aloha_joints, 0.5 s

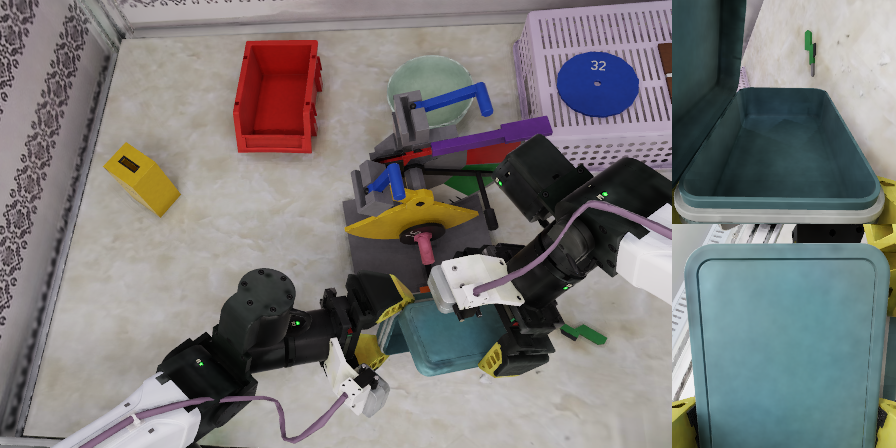R joints 37 92 76 -69 -40 -68, 174 -39 175, -32 55 -77, 93 35 -14, 77. L joints -40 58 20 11 30 85, 187 48 140, 29 -87 -40, -44 26 -86, 77. Camera -2 15 853, 40 14 -91, 6 -99 -13
[-0.693, 1.016, 0.347, 0.198, 0.528, 1.480, 0.83, 0.651, 1.599, 1.325, -1.198, -0.690, -1.195, 0.83]

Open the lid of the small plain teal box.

[-0.693, 1.022, 0.359, 0.160, 0.549, 1.517, 0.71, 0.648, 1.612, 1.331, -1.212, -0.711, -1.185, 0.71]
